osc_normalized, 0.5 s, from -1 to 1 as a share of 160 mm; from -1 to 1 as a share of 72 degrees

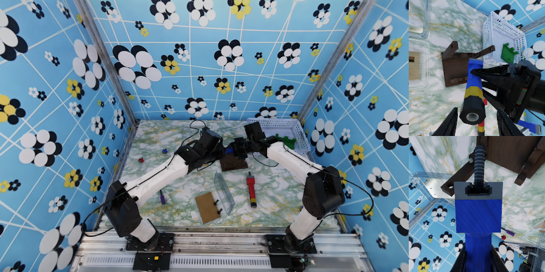R 374 -43 177, 28 67 -69, -82 -20 -54, 26. L 327 2 240, 57 -48 -66, -2 -82 57, 43. Camera -124 65 896, 64 1 -77, 1 -100 0

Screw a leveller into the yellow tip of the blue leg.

[0.000, 0.000, 0.000, 0.000, 0.000, 0.000, 1.00, 0.000, -0.001, 0.002, -0.045, 0.052, 0.075, 0.08]
